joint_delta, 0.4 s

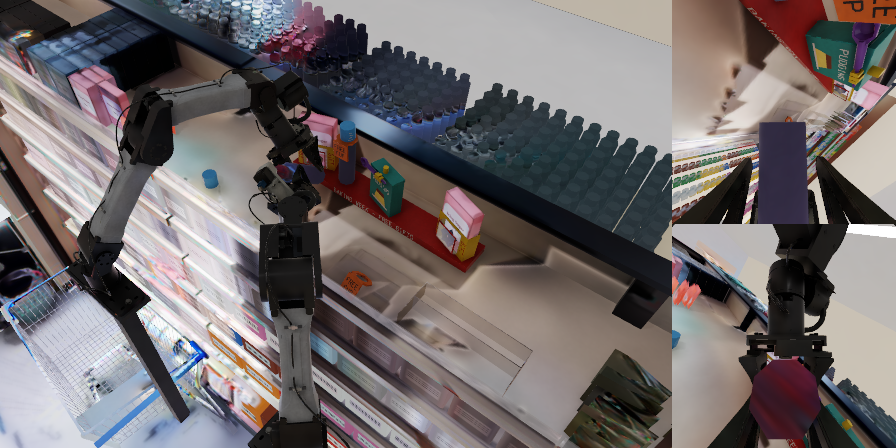R joints 44 123 60 69 0 -36, 407 95 203, 71 69 10, 52 -62 59, 41. L joints -12 131 120 -66 39 -48, 459 100 166, 5 -65 -75, 52 -63 58, 66. Camera -190 -532 1023, 50 42 -75, 64 -77 0

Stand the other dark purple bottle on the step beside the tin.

R502497498502503500459 L548500605375510563501
